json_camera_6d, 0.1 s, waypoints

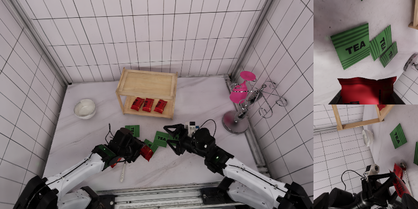R 50 138 803, -81 -25 53, 17 77 62, 91. L -75 216 879, 54 13 83, 46 -87 -16, 50. Camera 948, -1 -56 -83
{"right": {"position": [0.050, 0.138, 0.803], "rotation": [0.563, -0.589, 0.580, 0.167, 0.768, 0.618], "gripper": 0.091}, "left": {"position": [-0.075, 0.216, 0.879], "rotation": [-0.700, -0.472, 0.537, 0.462, -0.872, -0.164], "gripper": 0.050}}

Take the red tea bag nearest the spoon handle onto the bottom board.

{"right": {"position": [0.049, 0.137, 0.802], "rotation": [0.564, -0.592, 0.576, 0.167, 0.765, 0.622], "gripper": 0.092}, "left": {"position": [-0.045, 0.149, 0.852], "rotation": [-0.636, -0.469, 0.613, 0.215, -0.870, -0.443], "gripper": 0.036}}
